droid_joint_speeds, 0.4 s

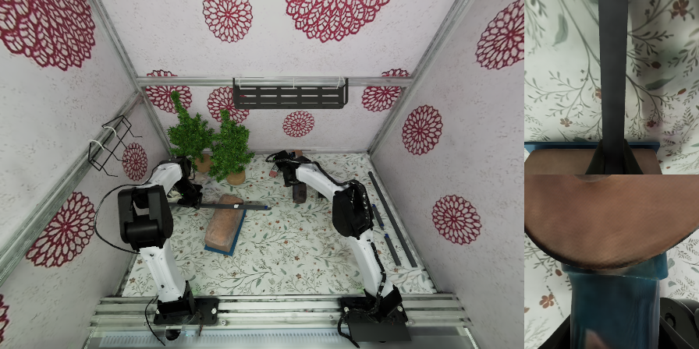R joints 29 140 120 -57 33 25, 507 -120 72, 48 -36 -80, -8 -93 37, 65. L joints 8 118 89 -65 7 -70, 372 336 62, -4 -12 -99, 97 -23 -1, 14. Camera -56 59 795, 63 0 -77, -1 -100 0

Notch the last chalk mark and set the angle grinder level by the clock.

[-0.01, -0.09, -0.12, 0.09, -0.13, 0.02, 0.74, 0.00, 0.00, 0.00, 0.00, 0.00, 0.00, 1.00]
